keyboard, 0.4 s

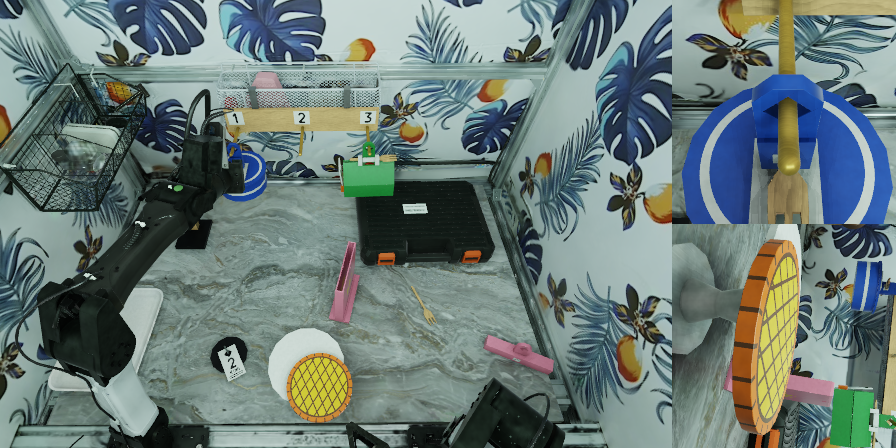R 32 762 130, -52 22 82, -15 -97 17, 34. L -249 604 645, -1 50 87, 100 0 1, 48. Camera 898, 0 78 63, 100 0 0

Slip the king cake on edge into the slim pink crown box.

R> a1 f8 w6 i1 q1 l1
